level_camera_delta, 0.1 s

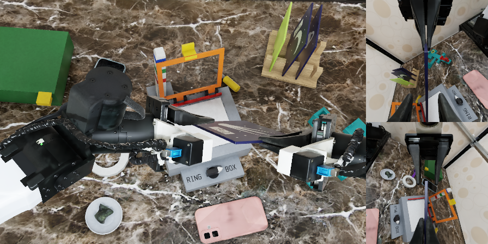R 147 539 206, -87 38 31, 5 -56 82, 4. L 53 554 226, 92 35 17, -7 57 -82, 35. Camera 850, 3 92 40, 100 -4 0

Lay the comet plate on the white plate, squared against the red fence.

R500500500500500500496 L514515509500496501501
